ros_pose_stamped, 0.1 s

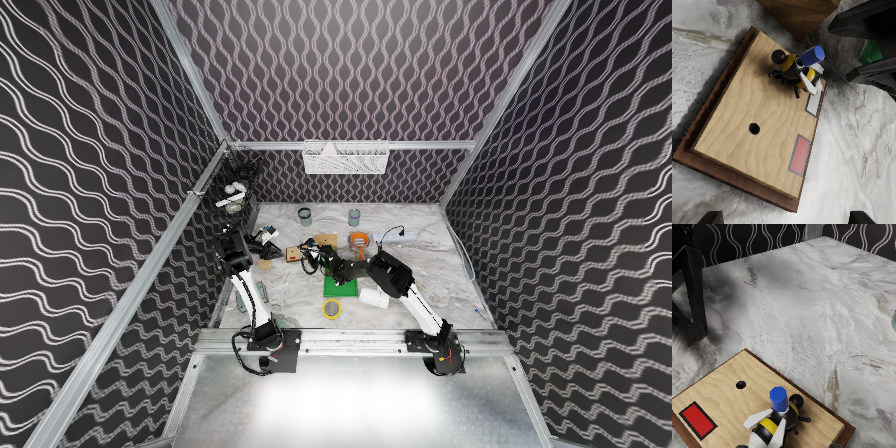R 374 211 57, 59 75 -28, 79 -62 1, 36. L 363 342 52, 6 -83 -56, -73 -42 55, 58. Camera -126 58 887, 63 1 -78, 1 -100 -1
right_pose: {position: {x: 0.3739, y: 0.2111, z: 0.0572}, orientation: {x: -0.719, y: -0.352, z: -0.541, w: 0.260}}
right_gripper: {position: 0.0357}
left_pose: {position: {x: 0.3633, y: 0.3425, z: 0.0521}, orientation: {x: 0.815, y: -0.338, z: 0.211, w: 0.422}}
left_gripper: {position: 0.0582}

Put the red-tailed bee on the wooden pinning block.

right_pose: {position: {x: 0.3725, y: 0.2078, z: 0.0945}, orientation: {x: -0.695, y: -0.339, z: -0.571, w: 0.275}}
right_gripper: {position: 0.0359}
left_pose: {position: {x: 0.3632, y: 0.3423, z: 0.0523}, orientation: {x: 0.815, y: -0.337, z: 0.211, w: 0.422}}
left_gripper: {position: 0.0593}
